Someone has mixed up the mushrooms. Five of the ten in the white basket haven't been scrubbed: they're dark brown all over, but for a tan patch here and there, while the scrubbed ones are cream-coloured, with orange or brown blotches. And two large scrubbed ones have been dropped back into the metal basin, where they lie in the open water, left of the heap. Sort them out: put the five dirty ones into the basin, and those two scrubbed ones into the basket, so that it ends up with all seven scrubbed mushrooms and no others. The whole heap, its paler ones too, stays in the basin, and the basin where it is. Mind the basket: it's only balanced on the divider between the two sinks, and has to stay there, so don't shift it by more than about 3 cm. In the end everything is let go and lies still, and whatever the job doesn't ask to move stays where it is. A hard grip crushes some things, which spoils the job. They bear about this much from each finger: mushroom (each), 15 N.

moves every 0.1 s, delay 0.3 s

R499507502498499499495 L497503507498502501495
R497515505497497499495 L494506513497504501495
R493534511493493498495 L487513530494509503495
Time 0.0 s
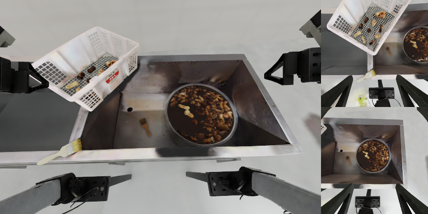C562 R586560309500587550600499503092 L413563303497589545600502503093

R490548517491490497495 L481515543493514504495
R488564520487487495495 L475519558492520505495
R487573521486485494495 L473523565492525505495
R486577521486484494495 L474529565492529505495
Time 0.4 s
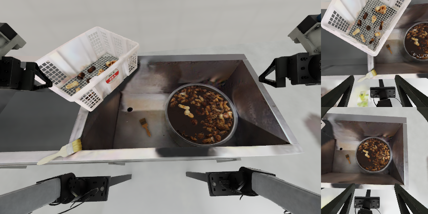C562 R585566311498588547600499506086 L411568309498593537600502499086

R486577520486483494495 L477533564493531505495
R486577520487483495495 L486544554492531504495
R485577520487483495495 L493553546490531503495
R485578518488483495495 L504563530486526501495
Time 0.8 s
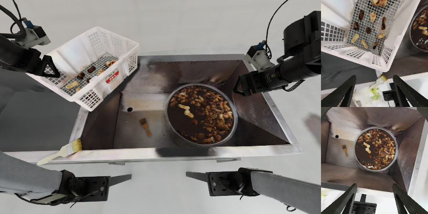C562 R580591319496595532597497522078 L402580329501597523597504478079

R485577518489483496495 L511569522485521501495
R485577517489483496495 L517563510487513500495
R485577517490483496495 L517555504490506500495
R484578516491483497495 L512539498493501500495
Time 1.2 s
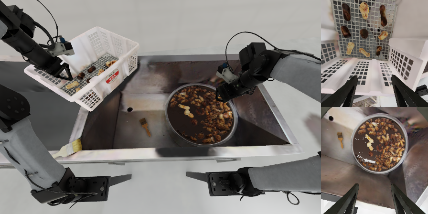C562 R575617327495598519592497539071 L399601342505600505589498454072

R484576519493483497500 L509530496494499500495
R485573523495484497500 L506518498496498500495
R484570528497484498500 L505510500498499500495
R484570529498484498500 L504506501499500500495
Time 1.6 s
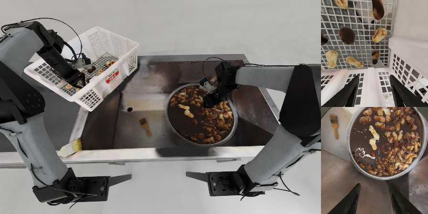C562 R571646331496600505584501554064 L403618343506600494585492449065

R484571528499483498500 L505506501499501500495
R485564525500485498500 L504505502499501500495
R486555522500486499500 L504505502
R490538519502489499500 L503504502
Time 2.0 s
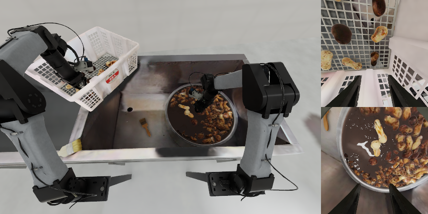C562 R566672338497600498575503566063 L403621342506599492586491450057

R492526517503492499500 L502502502
R494513512503495499500
R495506511503497500500 L500499502
R496502509502498500500
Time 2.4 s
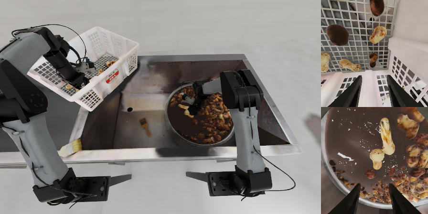C562 R563690342499600495566504575063 L404622342506599490586490450054

R496501508
R497502507 L500498501
R497502505 L500498501
R497502504 L500498502
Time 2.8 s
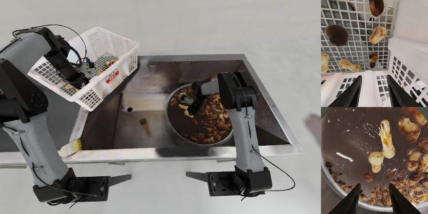C562 R562692344499600496565503576063 L405622342506599490586490450054

R498501503 L500498501
L500498501
L499498501
L499498501
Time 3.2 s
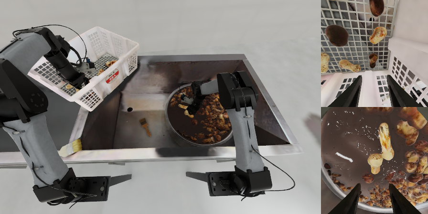C562 R562692345499600497564503577063 L405622342506599490586490450054

L499498501
hold
hold
hold
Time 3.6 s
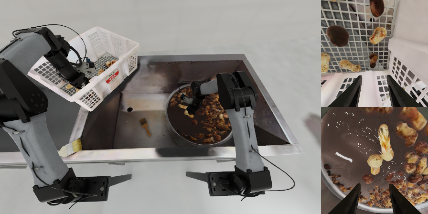C562 R562692345499600497564503577063 L405622343506599491586490450054

hold
R503504498499502501500 L500504499500502500500
R505508497498505502500 L500508499500503500500
R509520495496509504495 L500519498500505500495
R513530493494513505495 L502530494498507500495
R512535492494513505495 L503533489496507499495
R508536492496511505495 L504531489496505499495
R501529495498507504495 L504528489497504499495
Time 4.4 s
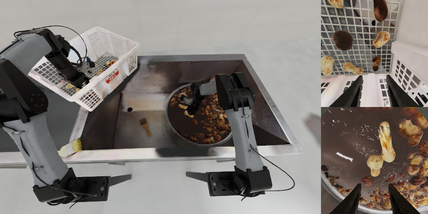C562 R562697345499600496565504576060 L404625345505600494585493448050

R498523499499505504495 L504526489496503499495
R499514502500504503495 L504520489496503499495
R499508503501504503495 L503516491496503499495
R500503502501504502495 L504514490496502499495
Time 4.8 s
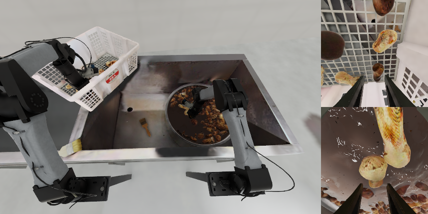C562 R565709342496600491570509571052 L404633344504600494584493446044

R500501502500504502495 L503512490496502499495
R500500501500504502495 L503511490496502499495
R500500500500503502495 L503510491496502499495
R500500499499503502495 L503510491496502499495
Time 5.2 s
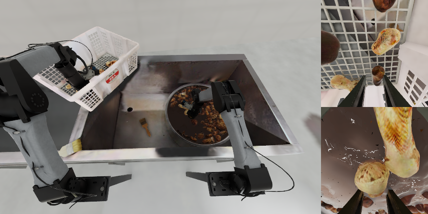C562 R565712342496600492571509570045 L404635344504600494584493445036

R500500498499503502495 L503510491496502499495
R500500499499503502495 L503509492497502499495
R501500499499503502500 L502506495498502499495
R502500499500502501495 L501502498499501500495
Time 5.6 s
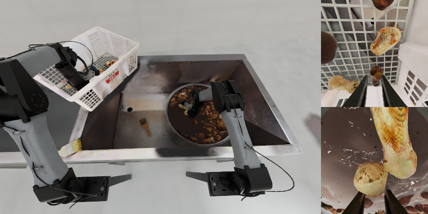C562 R564712343495600492571509570037 L404636343505600493583492445029

R502500499 L501500500500501500495
R501500499500500500495 L501500500500500500495
hold
R501500499500500500495 L500500499500500500495
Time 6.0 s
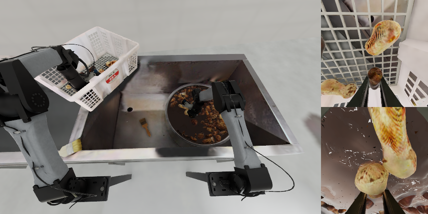C562 R564712343493599492572510568032 L405638342505599491582491444022

R501500499500500500495 L500500500500500500495
R501500499500500500495 L500500500500500500495
R500500499500500500509 L500500500500500500509
hold
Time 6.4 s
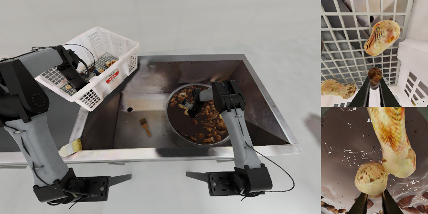C562 R564712343493599492573510568028 L405638342505599491582490444020

hold
hold
hold
R500494499 L500494500
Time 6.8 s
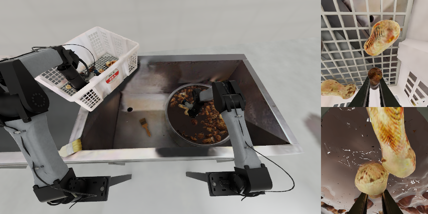C562 R565712343493599492573510568028 L405638342505599490582490444020

R500489499 L500488501
R501476501 L499474503
R501463504 L498461507
R497444509503500503500 L496444518509499499500
R493431512506501506500 L496433523513499498500
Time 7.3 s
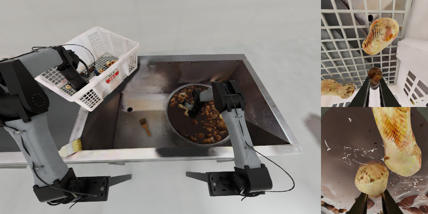C562 R565712341493599491573511568028 L405637340506599488582489444020

R482418516513503513500 L501419526519500496500
R473409516518505520500 L505409528524500495500
R466406512521506526500 L517403523527501495500
R462405508521506529500 L527396518529502496500
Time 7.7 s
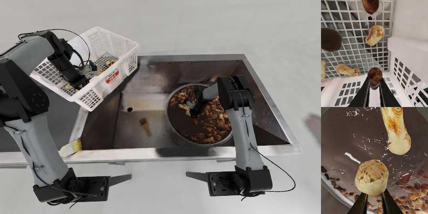C562 R564699338491599491573513567028 L405623343506599490582489444020

R459406503521505531500 L546398509528503498500
R458406501521504532500 L562403504527503499500
R457405498522502533500 L576424495521503498500
R458404497522500533500 L581442491517501496500
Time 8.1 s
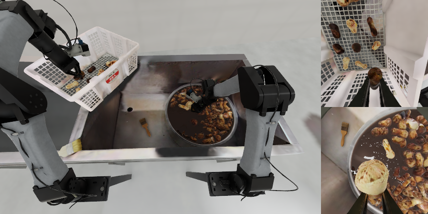C562 R556673340468594513574516566028 L410600349509599510580499440020

R458405493522498532500 L579476487509500494500
R457405491522496531500 L575503484501499493500
R462415489518495527500 L566528484495499492500
R463425487515493524500 L561538486493499491500
